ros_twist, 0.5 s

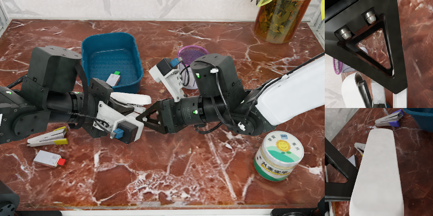R 208 47 100, 19 87 -45, 69 -44 -58, 29. L 216 82 122, 44 -72 -54, -50 30 -81, 0. Camera -164 24 571, 65 -2 -76, -1 -100 2

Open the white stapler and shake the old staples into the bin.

right_twist: {linear: {x: 0.002, y: -0.001, z: 0.000}, angular: {x: 0.00, y: 0.00, z: -0.01}}
right_gripper: {position: 0.000}
left_twist: {linear: {x: 0.086, y: 0.045, z: 0.068}, angular: {x: 0.16, y: -0.09, z: 0.26}}
left_gripper: {position: 0.000}
